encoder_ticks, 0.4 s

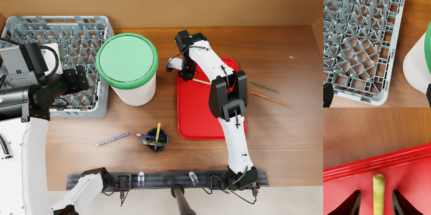R joints 18 149 129 -72 3 -54, 464 -96 17, -3 -4 -100, 95 -31 -1, 33. L joints 12 72 78 -56 -1 2, 323 313 298, 63 13 -77, 19 -98 -1, 93. Camera 63 30 785, 31 0 -95, -2 -100 0
2258,3739,3519,1226,2079,1436,33,2187,2866,2934,1405,2035,2075,93

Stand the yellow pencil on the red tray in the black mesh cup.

2259,3740,3520,1225,2079,1436,0,2187,2866,2934,1405,2035,2075,94
